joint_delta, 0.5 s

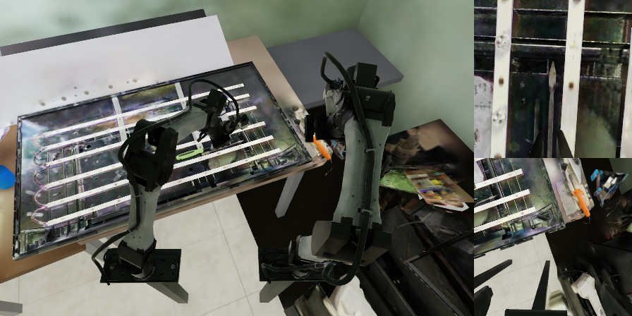R joints -12 78 99 -86 -5 -12, 273 -275 297, 43 0 -90, 2 -100 1, 92. L joints -25 125 94 -39 15 41, 432 -14 38, 20 -37 -91, -92 -38 -5, 10. Camera -171 -22 881, 53 -3 -85, -1 -100 2

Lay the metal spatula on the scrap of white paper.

L500515498513491501501
